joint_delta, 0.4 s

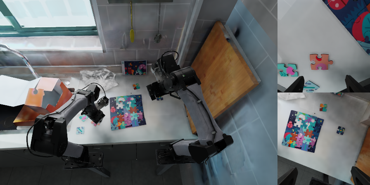R joints 21 74 96 -85 0 0, 246 -152 299, 40 17 -90, 37 -93 -1, 91. L joints -15 83 52 -58 1 25, 221 196 61, 0 0 -100, -64 -77 0, 70. Camera -163 -34 919, 54 -3 -84, -4 -100 1

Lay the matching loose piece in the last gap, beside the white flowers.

R500500500500500500501 L513509482523498519499
